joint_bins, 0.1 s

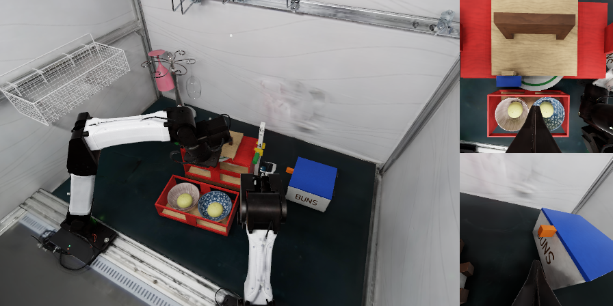R joints 24 121 40 62 41 -7, 448 -216 52, 93 -28 -25, -19 -92 33, 0. L joints -51 115 113 -74 -21 -58, 319 2 193, 42 3 -91, 16 -99 4, 0. Camera -134 -299 817, 61 30 -73, 44 -90 0

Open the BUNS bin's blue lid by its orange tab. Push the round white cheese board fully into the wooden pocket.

128 128 128 128 128 128 0 128 128 128 128 128 128 0
